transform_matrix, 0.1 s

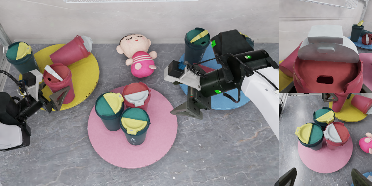R 359 -83 233, 6 74 -67, 100 -9 -1, 93. L 467 281 136, 76 -65 -4, -65 -76 2, 78. Camera -4 -6 866, 51 3 -86, 1 -100 -2
right matrix: 0.065 0.996 0.057 0.359 0.668 -0.086 0.739 -0.083 0.741 -0.010 -0.672 0.233; gripper: 0.093
left matrix: 0.040 -0.648 0.761 0.467 -0.012 -0.762 -0.648 0.281 0.999 0.017 -0.038 0.136; gripper: 0.078

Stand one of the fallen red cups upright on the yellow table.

right matrix: 0.066 0.996 0.055 0.358 0.669 -0.086 0.739 -0.083 0.741 -0.012 -0.672 0.233
left matrix: 0.021 -0.652 0.758 0.468 -0.019 -0.758 -0.652 0.281 1.000 -0.001 -0.028 0.142; gripper: 0.054
